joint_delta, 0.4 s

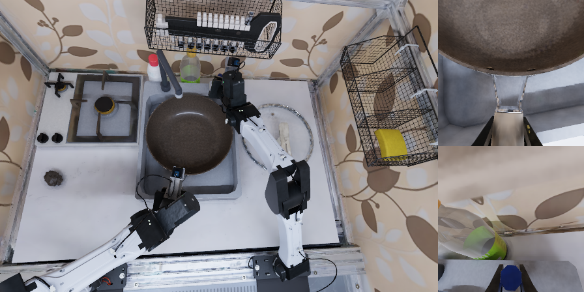R joints 20 138 116 -6 7 22, 645 -91 155, 86 20 -47, 6 -96 -28, 16. L joints -58 87 52 -27 -26 -39, 253 52 102, 59 -12 -80, -20 -98 0, 28. Camera 143 9 862, 32 -13 -94, -4 -99 12

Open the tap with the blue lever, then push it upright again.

R452474372667364679494 L500500500500500500472
